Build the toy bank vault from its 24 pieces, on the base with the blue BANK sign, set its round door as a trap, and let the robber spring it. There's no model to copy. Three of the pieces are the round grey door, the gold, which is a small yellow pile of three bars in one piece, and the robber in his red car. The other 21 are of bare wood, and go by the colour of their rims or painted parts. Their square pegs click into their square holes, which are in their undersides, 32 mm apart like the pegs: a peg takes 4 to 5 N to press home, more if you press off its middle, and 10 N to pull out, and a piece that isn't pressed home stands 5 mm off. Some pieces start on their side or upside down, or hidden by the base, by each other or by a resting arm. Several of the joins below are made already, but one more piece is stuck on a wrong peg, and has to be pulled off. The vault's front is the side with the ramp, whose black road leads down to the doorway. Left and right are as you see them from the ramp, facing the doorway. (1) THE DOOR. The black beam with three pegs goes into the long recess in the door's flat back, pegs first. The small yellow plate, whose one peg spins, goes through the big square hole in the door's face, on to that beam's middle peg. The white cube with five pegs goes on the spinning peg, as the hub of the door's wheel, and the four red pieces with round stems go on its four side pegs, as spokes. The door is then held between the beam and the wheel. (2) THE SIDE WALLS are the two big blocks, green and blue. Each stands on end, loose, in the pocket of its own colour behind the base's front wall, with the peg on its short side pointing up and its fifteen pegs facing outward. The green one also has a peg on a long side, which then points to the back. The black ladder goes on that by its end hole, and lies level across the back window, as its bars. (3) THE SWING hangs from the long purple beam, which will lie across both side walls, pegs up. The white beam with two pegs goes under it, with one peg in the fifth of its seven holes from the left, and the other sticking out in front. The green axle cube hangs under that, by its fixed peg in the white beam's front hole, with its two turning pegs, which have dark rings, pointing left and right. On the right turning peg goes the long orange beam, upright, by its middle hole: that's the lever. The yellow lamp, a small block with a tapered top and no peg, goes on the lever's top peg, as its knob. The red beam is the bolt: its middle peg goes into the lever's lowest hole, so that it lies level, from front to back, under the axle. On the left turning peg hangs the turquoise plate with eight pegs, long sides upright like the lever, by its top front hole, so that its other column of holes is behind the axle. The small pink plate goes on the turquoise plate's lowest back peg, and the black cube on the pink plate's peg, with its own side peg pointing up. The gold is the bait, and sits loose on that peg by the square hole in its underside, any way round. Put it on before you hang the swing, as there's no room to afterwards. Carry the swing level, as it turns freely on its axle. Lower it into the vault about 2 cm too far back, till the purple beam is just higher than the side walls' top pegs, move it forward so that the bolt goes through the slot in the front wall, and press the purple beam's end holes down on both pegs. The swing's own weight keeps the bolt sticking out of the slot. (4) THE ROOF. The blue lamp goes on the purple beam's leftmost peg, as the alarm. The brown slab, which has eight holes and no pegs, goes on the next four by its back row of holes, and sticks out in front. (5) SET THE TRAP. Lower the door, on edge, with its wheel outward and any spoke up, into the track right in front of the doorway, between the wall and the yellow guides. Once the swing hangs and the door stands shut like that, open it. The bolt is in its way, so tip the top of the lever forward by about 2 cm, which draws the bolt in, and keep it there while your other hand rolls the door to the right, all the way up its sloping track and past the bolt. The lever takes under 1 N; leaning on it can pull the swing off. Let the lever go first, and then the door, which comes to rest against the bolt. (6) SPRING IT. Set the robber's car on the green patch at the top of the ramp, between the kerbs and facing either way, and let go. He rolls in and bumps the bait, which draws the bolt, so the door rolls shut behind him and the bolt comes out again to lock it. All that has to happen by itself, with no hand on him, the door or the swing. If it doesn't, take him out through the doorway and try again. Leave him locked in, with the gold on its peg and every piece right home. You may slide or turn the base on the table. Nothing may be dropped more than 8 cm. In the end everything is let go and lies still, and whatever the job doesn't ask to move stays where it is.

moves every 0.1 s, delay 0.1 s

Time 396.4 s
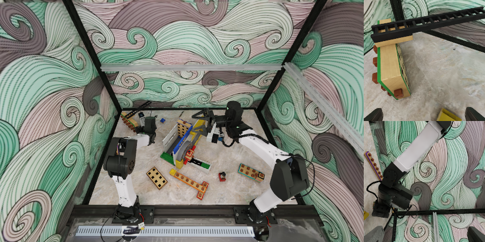C550 R512633356401501490498400507088 L432697405454547575585499553085

L468511499505478501500
L470510499504480502500
L475507499504484502500
L477504503504487501500
L479501506504490501500
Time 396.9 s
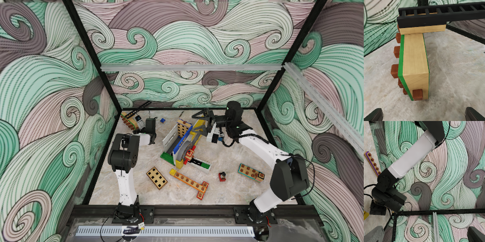C550 R512633356401501490498400507088 L424704404440546566574500567085

L480500508504491501500
L483500507504492501500
L486500507504494501500
L486499508504495501500
L485498509504495501500
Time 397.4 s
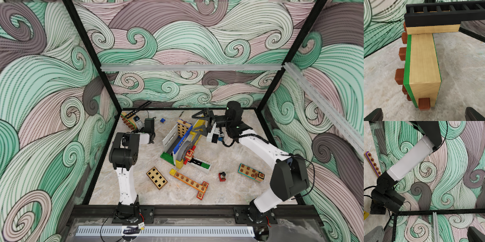C550 R512633356401501490498400507088 L420706405437546563571499571085

L485499510503495501500
L487498510503496501500
L490498508503497501500
L492498505502497501500
L493498505502497501500
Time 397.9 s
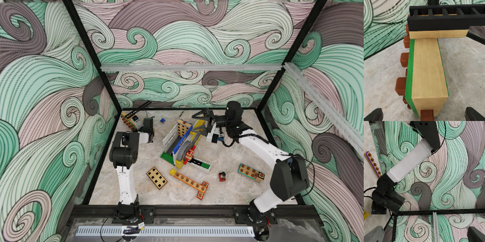C550 R512633356401501490498400507088 L418707407436545563569498572085

L494498504502497501500
L494498504502497501500
L494498504502497501500
L494498504502497501500
L493498504502497501500
L494498503502497501500
L494497502
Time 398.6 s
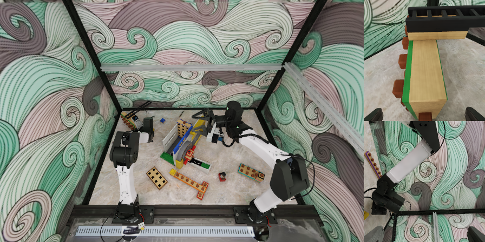C550 R512633356401501490498400507088 L418707408436544563569498572085

L495497501
L495497501
L496498501
L495498501
L495498501
L496498501
L496498501
L496498500
L496498500
L496498500
L496498500
L492500503
L488502506
L486504508
L486505509
L488505511
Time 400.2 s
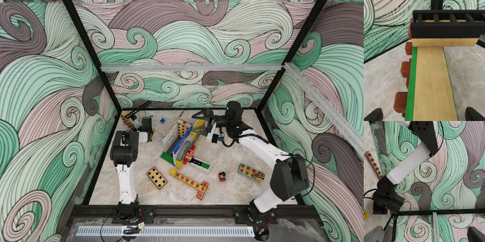C550 R512633356401501490498400507088 L414708410434543561567497574085

L490504512
L491504512
L495503509
L497504508
L498504508
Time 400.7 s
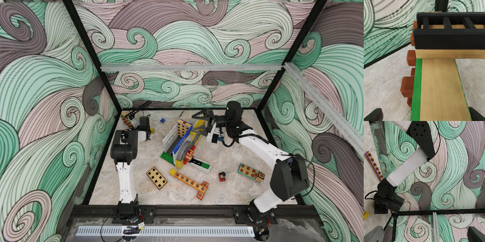C550 R512633356401501490498400507088 L410709412432542560566498575085

L497504508
L497504508
L497503508
L498502507
L499503506
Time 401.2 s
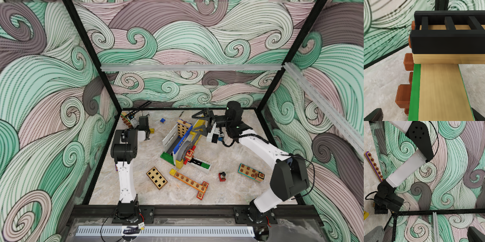C550 R512633356401501490498400507088 L408710414432542560566498575085

L500502505
L500502505
L501501504
L501501504
L501502504
L501502504
L501501504
L501501504
L501501504
L501501503
L501501503
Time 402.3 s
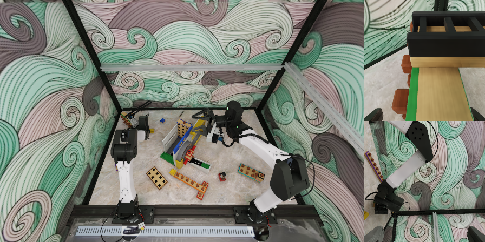C550 R512633356401501490498400507088 L408711415433542561566498575085

L501501503
L501501502
L501501502
L501501502
L500501502
L500501502
L500501502
L500501502
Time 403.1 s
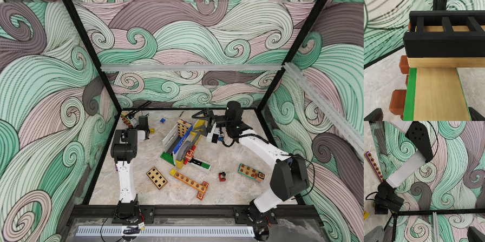C550 R512633356401501490498400507088 L408711415434543561567498574085

L500501502
L501501501500500500460
L501500500500500500460
L501500500500500500460
L501500500500500500460
L501500500500500500460
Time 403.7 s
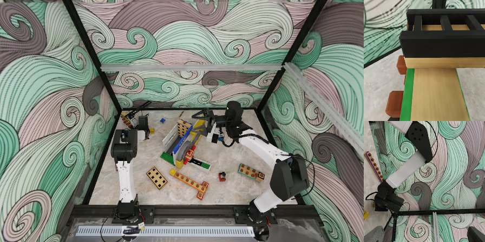C550 R512633356401501490498400507088 L408711415434543562567498574043

L501500500500500500460
L501500500500500500460
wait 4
L500492500
L500485500
L500477500
L500469500
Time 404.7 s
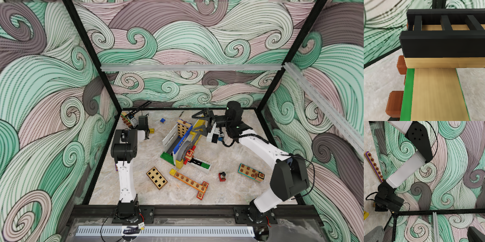C550 R512633356401501490498400507088 L408711416434543561567498574043

L500460499
L500452498
L502446498502501498490
L504442499504502497490
L508439499505503495490
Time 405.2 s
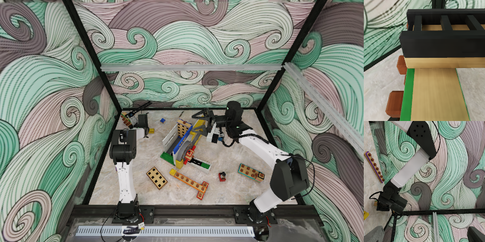C550 R512633356401501490498400507088 L409708414436550558569504572043

L511438499505503493490
L513440495505504491490
L515443492504504489490
L517446485503504488490
L519448482501504486490
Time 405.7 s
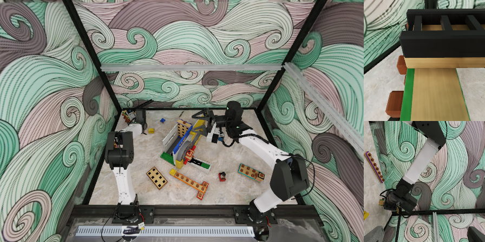C550 R512633356401501490498400507088 L413699410446561558574501568043

L522449475500504484490
L524449470499503482490
L526451465498503482490
L526453462497502482490
L524459466498501484490
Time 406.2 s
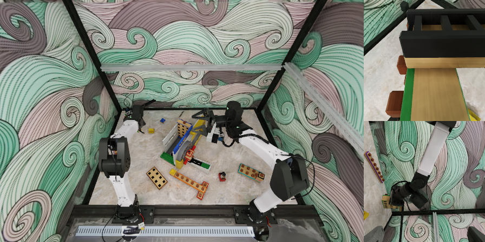C550 R512633356401501490498400507088 L420691400461575553577494564043

L524463464497501484490
L526466461496501483490
L525467462496501484490
L526466460496500484490
L526466459496500484490
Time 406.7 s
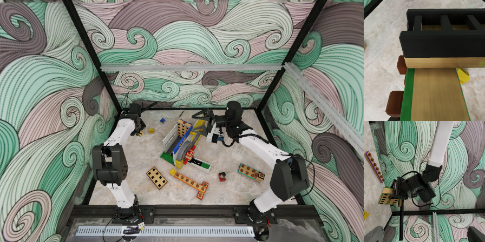C550 R512633356401501490498400507088 L428686385479588542576487564043

L525469461496499485490
L526471459495499484490
L527473458493499483490
L525475462494499484490
L527476460493498483490
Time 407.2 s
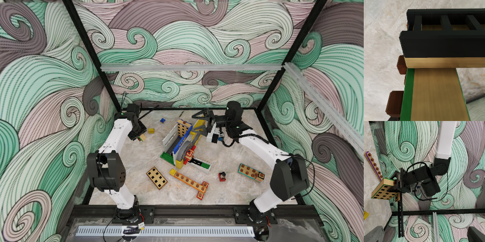C550 R512633356401501490498400507088 L436682371496595529573482566043

L529478458491497482490
L524479465494498485490
L526480465492497483490
L528481464490496482490
L531483465488496479490
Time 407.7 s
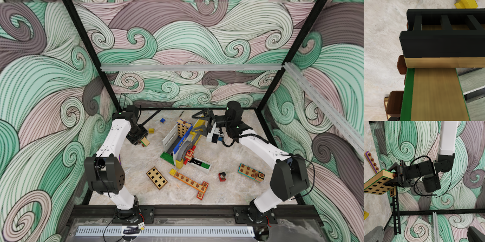C550 R512633356401501490498400507088 L443681362511598518568480571043

L533486466486495478490
L534488469486495478490
L534490472485495479490
L532491476484495480490
L531492478484495481490
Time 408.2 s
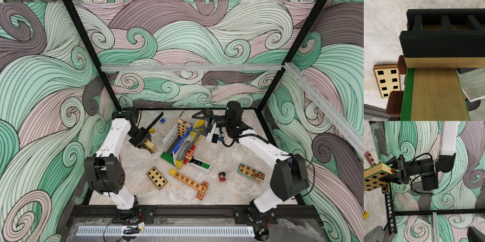C550 R512633356401501490498400507088 L453679354532595504560477577043

L531491480485495483490
L531490480485495485490
L532492482486495489490
L531494484487496492490
L525494486490496494490
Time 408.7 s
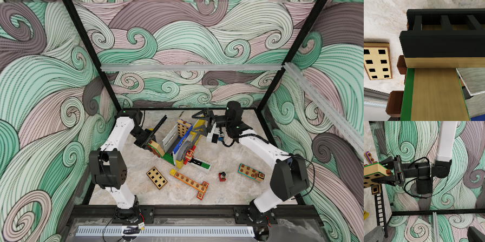C550 R512633356401501490498400507088 L462681351544589492553481582043

L521494488492496496490
L517494490493496497490
L515495491494497497490
L514496491494498498490
L514495492495498498490
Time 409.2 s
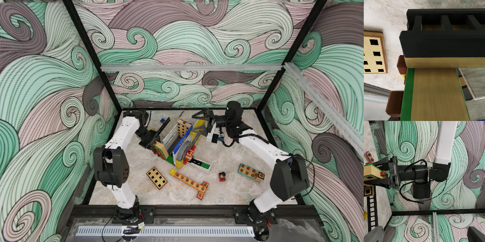C550 R512633356401501490498400507088 L467683351544589488552485584043

L513494491495498498490
L512494492495498499490
L511495492495498499490
L510495492495498499490
L508494491496499499490
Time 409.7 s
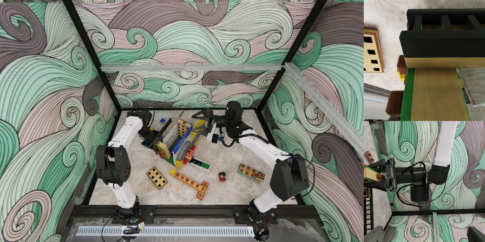C550 R512633356401501490498400507088 L469684352544589487552487585043

L506492490496499499490
L505491490497499499490
L504491490497499499490
L504492489496499499490
L504492489496499499490
L504492489496499499490
L504492489496499499490
L504492489496499499490
L504492489496499499490
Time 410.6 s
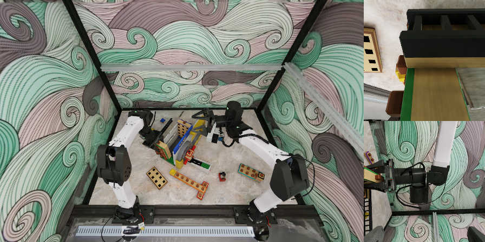C550 R512633356401501490498400507088 L470684352544589487551487585043

L503492489497499499490
L502493491497499499490
L501494493
L501494495
L502494496
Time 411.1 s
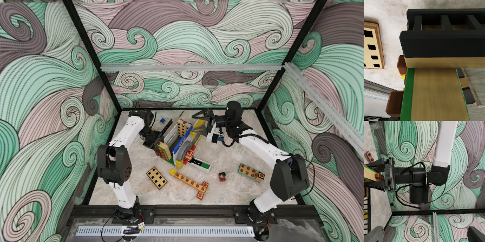C550 R512633356401501490498400507088 L471684350543589485551490586043

L502494496
L502494496
L502494496
L502494496
L502494496
L501495497
L501495498
L501495499
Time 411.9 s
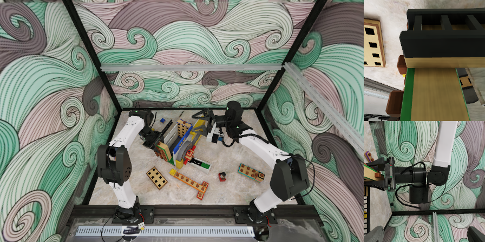C550 R512633356401501490498400507088 L471683349544588484551491586043

L501495499
L501495499
L501496499
L501496499
L501496499
L500497499
L500497499
L500497499
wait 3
L503501500
L505503500
L507506500
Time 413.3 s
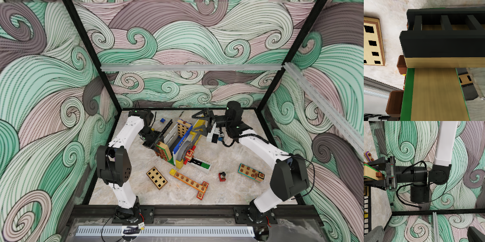C550 R512633356401501490498400507088 L471683349544588484550490586043

L508508501
L508510502
L508512501
L506511500
L506511501
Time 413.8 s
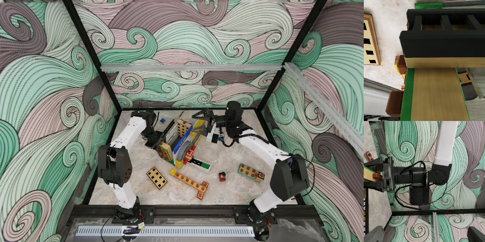C550 R512633356401501490498400507088 L474683349544588485551489585043

L506511501
L505511501
L505512500499499499490
L505513501
L505512501
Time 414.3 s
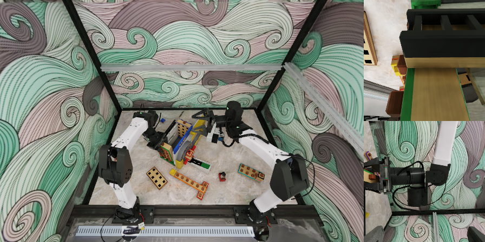C550 R512633356401501490498400507088 L476685349545588485550489586043

L504511501
L502510501
L501509500
L501509500
L501509500
L501509500
L501509500
L500509500
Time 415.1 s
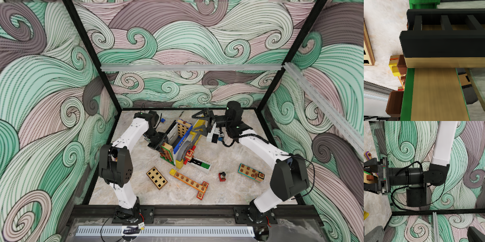C550 R512633356401501490498400507088 L477686349545588485550489586043

L500507501
L500506501
L500506501
L500506500
L500506500
L500506500
L500506500
L500506500
L500505500
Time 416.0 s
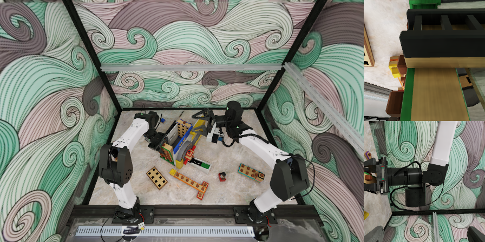C550 R512633356401501490498400507088 L477687349545588485550489586043

L500504501
L500503501
L500502500
L500502500
L500502500
L500502500
L500502500
L500502500
L500502500
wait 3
L500504501
L500506501
L500507501
L500507501
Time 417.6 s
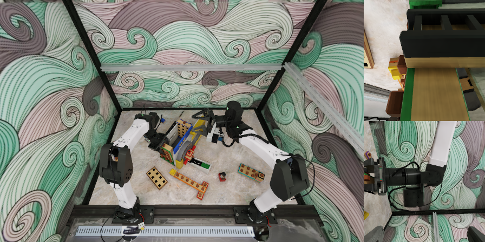C550 R512633356401501490498400507088 L477688349545588485550489586043

L500506501
L500506501
L499506501499500501490
L498506501498500502490
L499505502497500504490
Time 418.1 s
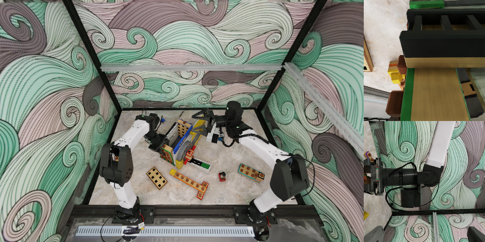C550 R512633356401501490498400507088 L477690349545588484550490586043

L501504503497500505490
L502504504496500506490
L503505504496501507490
L503505503497501507490
L503506503497501506490
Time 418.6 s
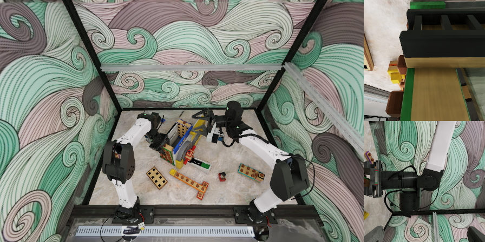C550 R512633356401501490498400507088 L478691350543588481550494587043

L504506503498500506490
L504507503497501506490
L503507502498501505490
L503507502498501504490
L502507501499501503490
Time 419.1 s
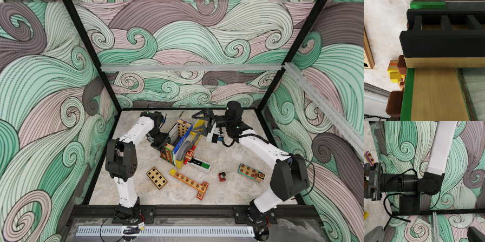C550 R512633356401501490498400507088 L479691351540589479550498587043

L502507501
L502507501
L502507501
L502507501
L502507501
L502507501
L501507501
L501507501
L501507501
L501507501
L500507503
L500508505
L499508503
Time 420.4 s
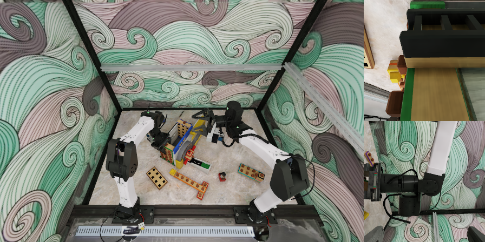C550 R512633356401501490498400507088 L479691351538590479550499587043

L497508501
L497508498
L498509496
L500509496
L502509496
L503509498
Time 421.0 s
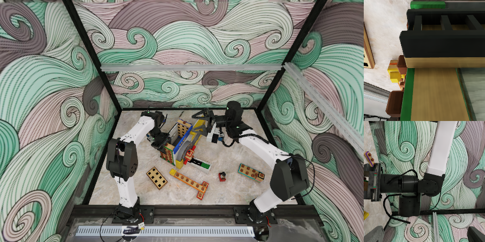C550 R512633356401501490498400507088 L479691351538590479550499587043

L504509500
L502509502
L500509503
L500509501
L500509499
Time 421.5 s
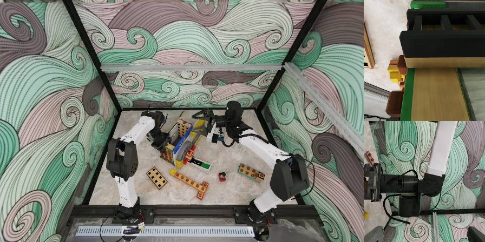C550 R512633356401501490498400507088 L479691351538590478550500587043

L500509499
L499509499
L500509499
L500509499
L500509499
L500509499
L500509499
L500509499
L500509499
L499509499
L500509499
L500509499
L500509499
L499509496
L499509493
L502510495
L505510497
L505511501
L504511504
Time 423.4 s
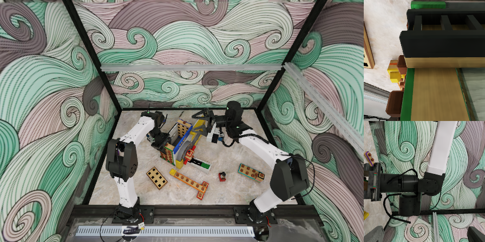C550 R512633356401501490498400507088 L479690351538590479550499587043

L500511505
L496511505
L495511501
L494511498
L494511498
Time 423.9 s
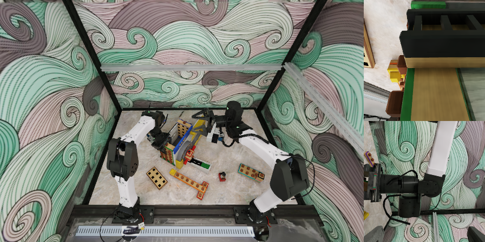C550 R512633356401501490498400507088 L480691351538590478550500587043

L496511496
L498511494
L499511493
L500510497
L501510501
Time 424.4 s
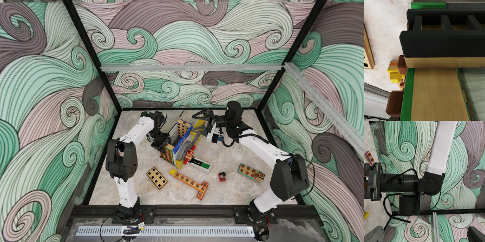C550 R512633356401501490498400507088 L479691351538590479550499586043

L501508502
L500506502
L500506501
L500506501
L500506501
L500506501
L500506501
L500506501
L500506501
L500506501
L500506501
L500506501
L500506501
L500506501
L500506501499500500522
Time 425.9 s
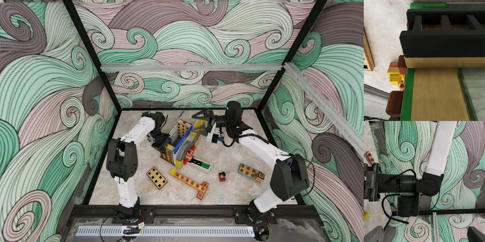C550 R512633356401501490498400507088 L479692351537590479550499586043

L500506501499500500522
L500506501499500500520
L497503500
L497502500
L497502500
L497502500
L497502500
L497502500
L497502500
L497502500
L497502500
L497502500
L498502499
L498502499
L499502499
L499502499
L499502499
L499502499
L498502499
L499502499
L499502499
R503502500499502499508 L499493499
R505504500497504497508 L498485500
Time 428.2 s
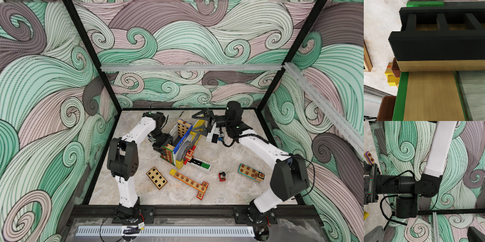C550 R512633356401501490498400507090 L480693351538590478551499586063

R509508498495507495505 L498472500
R513511497493509494500 L499460500502500500500
R518515496491512492500 L499449498507502500500
R520519497489514490500 L499444493511504501500
R522524497487516488500 L498441488516506502500
